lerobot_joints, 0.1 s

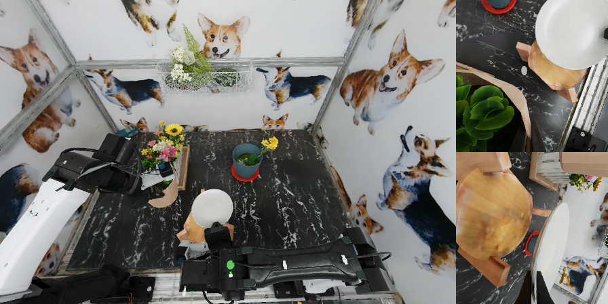R joints 89 83 67 -60 53 -20, 137 -16 198, 80 16 -57, 55 16 82, 5. L joints -21 75 88 -82 21 44, 220 153 265, 19 -46 -87, -93 -36 -1, 5. Camera -60 -50 794, 64 -1 -77, -2 -100 0
{"right_j1.pos": 88.7, "right_j2.pos": 83.2, "right_j3.pos": 67.4, "right_j4.pos": -59.8, "right_j5.pos": 53.4, "right_j6.pos": -20.2, "right_grip.pos": 6, "left_j1.pos": -20.5, "left_j2.pos": 74.8, "left_j3.pos": 87.8, "left_j4.pos": -81.7, "left_j5.pos": 21.1, "left_j6.pos": 44.4, "left_grip.pos": 5}

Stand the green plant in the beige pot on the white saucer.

{"right_j1.pos": 89.4, "right_j2.pos": 83.9, "right_j3.pos": 65.9, "right_j4.pos": -52.2, "right_j5.pos": 52.6, "right_j6.pos": -24.4, "right_grip.pos": 0, "left_j1.pos": -22.6, "left_j2.pos": 74.0, "left_j3.pos": 88.7, "left_j4.pos": -80.1, "left_j5.pos": 20.8, "left_j6.pos": 43.9, "left_grip.pos": 0}
